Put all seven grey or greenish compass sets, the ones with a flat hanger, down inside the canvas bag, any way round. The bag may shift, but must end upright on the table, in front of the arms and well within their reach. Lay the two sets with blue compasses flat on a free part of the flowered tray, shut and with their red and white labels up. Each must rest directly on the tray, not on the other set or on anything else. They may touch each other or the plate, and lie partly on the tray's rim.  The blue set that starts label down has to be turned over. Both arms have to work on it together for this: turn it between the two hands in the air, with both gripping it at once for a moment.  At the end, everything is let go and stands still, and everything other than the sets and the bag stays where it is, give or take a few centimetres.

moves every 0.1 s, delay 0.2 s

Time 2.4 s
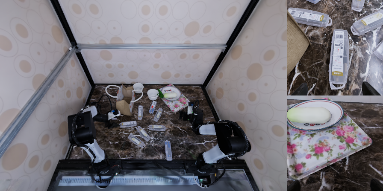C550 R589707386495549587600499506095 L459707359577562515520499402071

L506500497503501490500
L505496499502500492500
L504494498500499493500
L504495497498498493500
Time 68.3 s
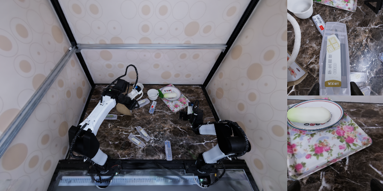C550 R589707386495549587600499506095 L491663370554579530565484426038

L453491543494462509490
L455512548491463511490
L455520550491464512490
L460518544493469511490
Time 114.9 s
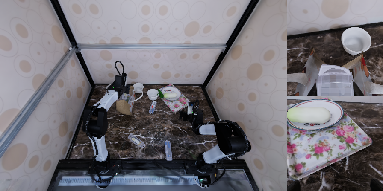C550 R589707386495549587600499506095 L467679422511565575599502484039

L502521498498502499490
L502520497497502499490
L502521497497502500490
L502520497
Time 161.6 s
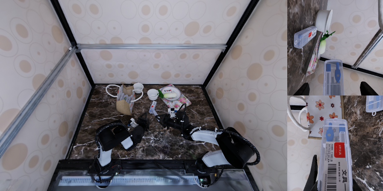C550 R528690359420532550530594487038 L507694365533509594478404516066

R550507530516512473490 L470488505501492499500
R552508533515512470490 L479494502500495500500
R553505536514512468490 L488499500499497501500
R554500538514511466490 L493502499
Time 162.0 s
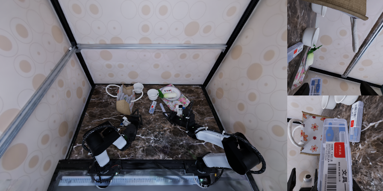C550 R545693368437542565551586494038 L493686368522504598472405510066

R554498539513510465490 L496501498
R556502538510509464490 L497500498
R557506538506507463490 L497500498
R557509537502506462490 L497500498
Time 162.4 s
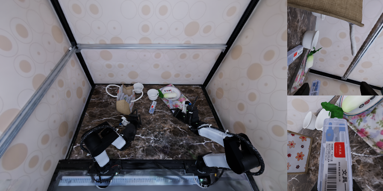C550 R560694378457549576573568497038 L492687368521505598473404510066

R557509537500505461490 L497500499
R557508536498504461490 L497500498
R556508535496502462490 L497500498
R556509533494501464490 L497500498
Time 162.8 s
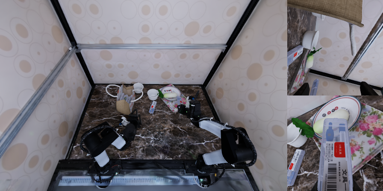C550 R577697388482559579592538493038 L492687368521505598473404510066

R544514531494501470490 L497500498
R534520528494500475490 L497500498
R519521521495500484490 L498499499
R509517516498500490490
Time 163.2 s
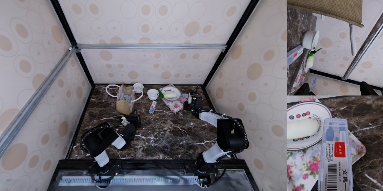C550 R593701398504566575599505490038 L492687368521505598473404510066

R504505512501501495490
R503496512503502498490
R503492513505502500490
R502492513505502500490
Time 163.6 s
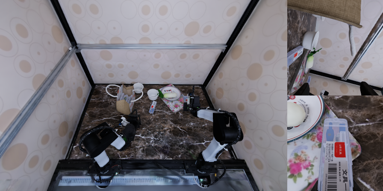C550 R596708400511570571599493492038 L491687368520505598473404510066

R501492512504502500490
R501493512504502501490
R501493511504502501490
R501493511504502501490
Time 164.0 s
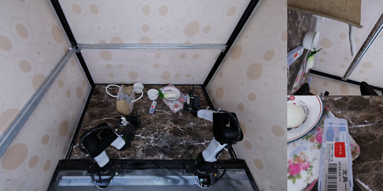C550 R597708400511569571599492492038 L491687368520505598473404511066

R501493511504502501490
R501493511504502501490
R501493511504502501490
R501494510503502501490
R501497507
R501499503
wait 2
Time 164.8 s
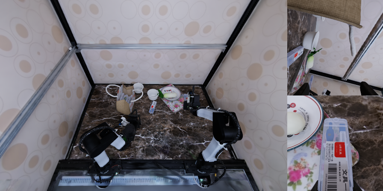C550 R597706403512567573599492491038 L491687368520505598473404511066

R498506500
R495511499
R492518500
R490522499
R491520497
R494520496
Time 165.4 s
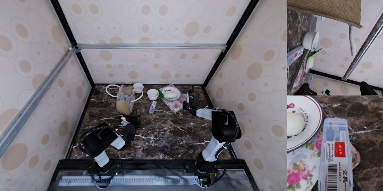C550 R596708404512567574599492491038 L491687368520505598473404511066

R496518497
R496518497
R495519496
R495516495
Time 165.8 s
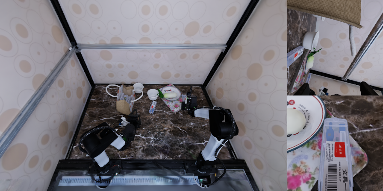C550 R595713405512566574599492490038 L491687368520505598473404511066

R495515495
R496515495
R496517495
R496516494
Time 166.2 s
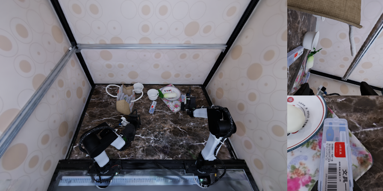C550 R594715406512566574599492490038 L491687368520505598473404511066

R496513494
R496509493
R497508493
R497508493
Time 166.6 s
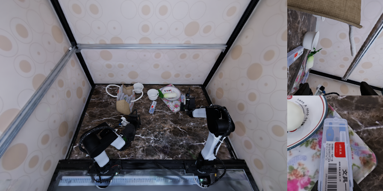C550 R594717406512566574599492490038 L491687368520505598473404511066

R497509493
R497509492
R497509493
R497509492
R497509492
R497509492
R497509492
R497509492
R497508493
R498506495
R499503498
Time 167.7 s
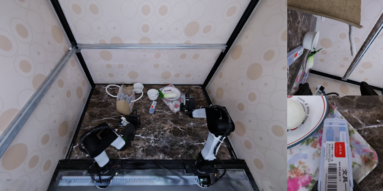C550 R593717405512567574599493490038 L491687368520505598473404511066

R500502498
R500502498
R500502499
R500502499
R500502499
R500502499
R500502498
R500502499
R500502499
R500502499
R500502499500500500518 L493499501500499500500
R500502499500500500518 L487498502500497500500
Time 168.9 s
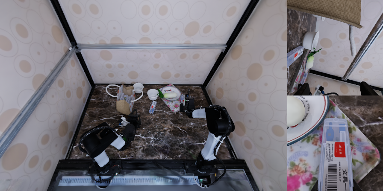C550 R593718405512567573599493490038 L491687368520505598473404511066

R500502499499500500514 L469496504500492500500
R500503497 L455498504499489501500
R500498493 L441499504498485502500
R499492488 L437500504497483502500
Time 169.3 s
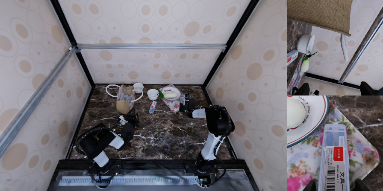C550 R593718405512566574599493490054 L486684369515502599470405507066

R491480480 L445503503496485503500
R483467474498501501500 L454506502495487503500
R461463478498503502500 L469511501494491504500
R444471482497505503500 L479513500494494503500
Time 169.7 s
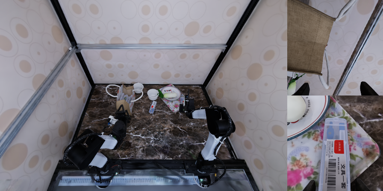C550 R592717402512568573599493490054 L466679372495500600468405499066

R433485483494508503500 L490514498495497503500
R432489485494510502500 L495513498496499503500
R437491487496513500500 L498511497496500502500
R441496486497515499500 L498511497496500502500
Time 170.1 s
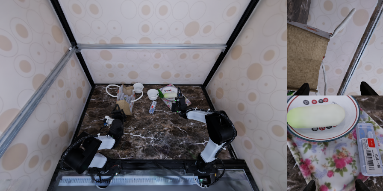C550 R570707398509568573600496492054 L459679373488502599469405498066

R443497485499516498500 L498511497496500502500
R444495486502517497500 L498509497497500502500
R446493488505517497500 L498509497497500502500
R449492488507517496500 L499508498
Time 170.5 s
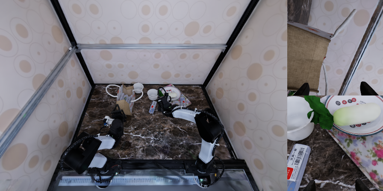C550 R540704395513567573599499484054 L459680372488503599470405499066

R466506490506515496500 L499506498
R482518492505513495500 L499506498
R502523495503510494500 L499506498
R511520499501508495500 L499506498
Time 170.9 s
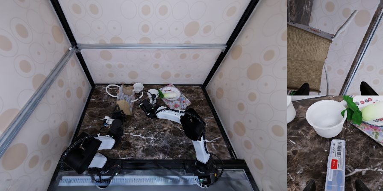C550 R520704393518562577597502476054 L459680372488504599470405500066

R512507501501506496500 L499506498
R511500502501504497500 L499506498
R510499502501503497500 L499505498
R510499502500503496500 L499505498
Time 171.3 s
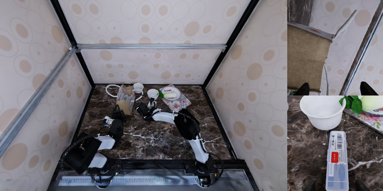C550 R520710391523561576595501470054 L459680372488504599470405500066

R510500501500503496500 L499505499
R510501501500502496500 L499504499
R510500501499502496500 L499504499
R510501501499502495500 L499504499
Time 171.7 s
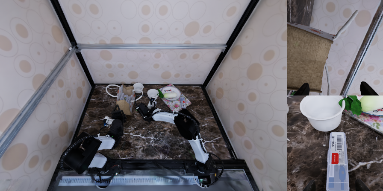C550 R520709392523560577595502470054 L459681372488504599470405500066

R510501500499502495500 L499504499
R510501500499502495500 L499504499
R511501500499502495500 L500504499
R511501500499502495500 L500503499
R511501500499502495500 L500502500
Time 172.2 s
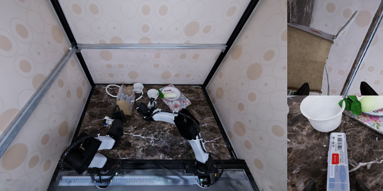C550 R520709392523560577595503469054 L459681372488504599470404501066

R510501500499502495500
R511501500499502495500
R509502500499502496500 L501502500
R508502500499501496500 L501502500
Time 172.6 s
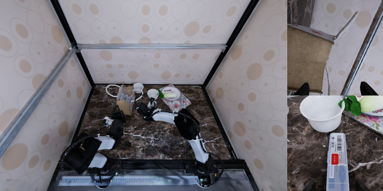C550 R520709392524559577595502469054 L458681372488505599471404501066

R508502499498501496500 L501502500
R508502499498501496500 L501502500
R508502499498501496500 L501502500
R507502499498501496500
R507502499498501496500
R506501500499501497500
R505501501
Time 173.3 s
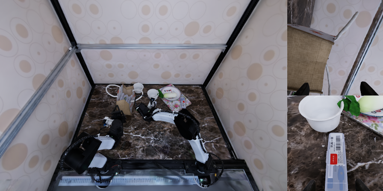C550 R520709392524560577595501469054 L458681372487505599471404501066

R505501501
R505501501
R505501501
R504508502500501498520
R504515503500501497520
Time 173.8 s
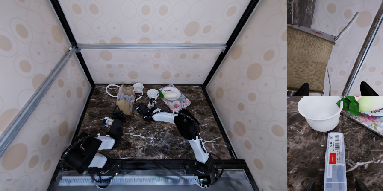C550 R521709391525560576595500469054 L458682372487505599471404501066

R504521504499501498510
R503523504
R503520504
R502516504
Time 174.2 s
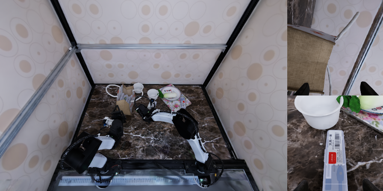C550 R521713392526560576595499468074 L458682372487505599471404501066

R502513503
R502512502
R502512501
R502514501499500498500
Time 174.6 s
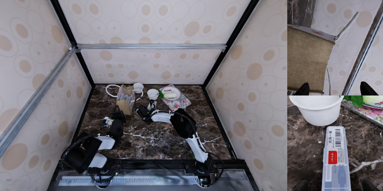C550 R521717393526559576595500468074 L458682372487505599471404501066

R503515501
R503512501
R503507501
R502503501
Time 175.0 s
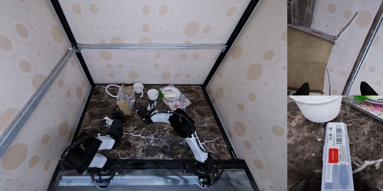C550 R521721393527560576595499468074 L458682372487505599471404501066

R502502501
R503502501
R503502501
R503502501
R503502501
R503502501
R502502500
R502502500
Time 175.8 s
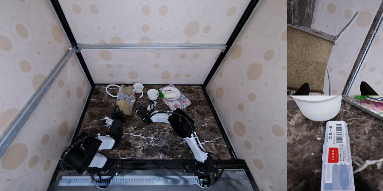C550 R521721394527560576595499467074 L458682372487505599471404501066

R501502499
R501502499
R501502499
R501502499
R501502499
R501502499
R501502499
R501502499
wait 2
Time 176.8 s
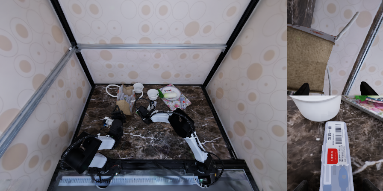C550 R521721394527560576595499467074 L458682372487505599471404501066

hold
hold
R500501500500501500460
R500501500500501500460
R500500500500500500469
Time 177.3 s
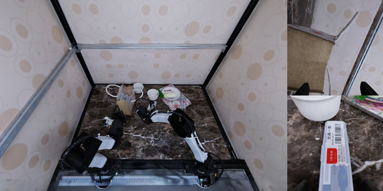C550 R521722394527559576595498467065 L458682372487505599471404501066

R499500499500500501485
R499500499500500501485
R499500499500500501485
hold
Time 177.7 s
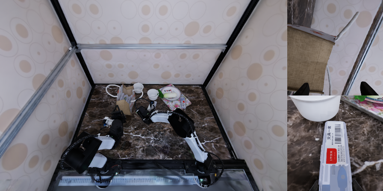C550 R522722394527559576594498467040 L458682372487505599471404501066

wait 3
R500493499
R500487499
R505472497499498500490
R509457494498496501490
R525447484497488501490
R537440480496481504490
R547441481495474505490
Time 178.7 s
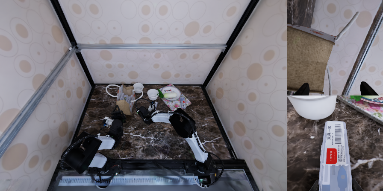C550 R525720391528561574595494469040 L458682372487505599471404501066

R546445489494469506490
R542455497494464506490
R540464500493460504490
R539471504495456504490
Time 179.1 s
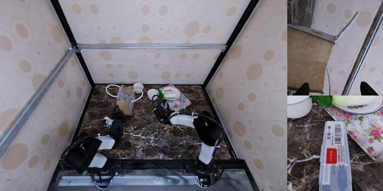C550 R547708383515569571599491487040 L458682372487505599471404501066

R539475506497453505490
R536478509502452508490
R533479511507451511490
R515488512510456511490
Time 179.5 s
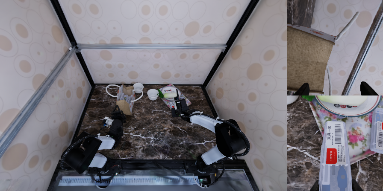C550 R570704384494577563598494516040 L458682372487505599471404501066

R500496514513462511490
R482500514512470509490
R476496514511478507490
R480485513512485506490
